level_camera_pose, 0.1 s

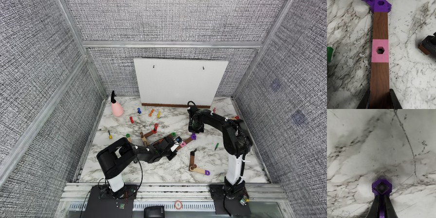R 223 860 495, 2 99 13, 98 0 -18, 7. L 77 866 364, 56 72 40, 57 1 -82, 26. Camera 886, 0 77 64, 100 0 0
R556715374502599513598500482007 L519717341556572540557501418026

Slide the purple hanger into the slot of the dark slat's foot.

R555715372502599512598500483003 L519718341555574538556500417000
